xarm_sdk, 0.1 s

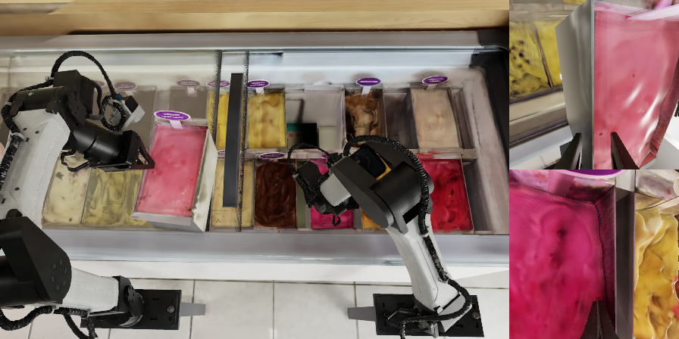R 303 -193 -118, 35 -43 -84, -1 -89 45, 0. L 278 271 177, 0 -43 -90, -9 -90 43, 27. Camera 1 3 891, 35 5 -94, 2 -100 -5
right.set_servo_cartesian([303.2, -193.1, -118.4, 151.8, -18.5, 8.7])
right.set_gripper_position(0)
left.set_servo_cartesian([277.8, 270.5, 176.8, 154.3, -2.2, -4.5])
left.set_gripper_position(244)

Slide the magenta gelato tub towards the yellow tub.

right.set_servo_cartesian([282.1, -248.4, -119.0, 144.5, -12.4, 9.9])
left.set_servo_cartesian([277.7, 270.5, 176.7, 154.3, -2.2, -4.5])
left.set_gripper_position(251)
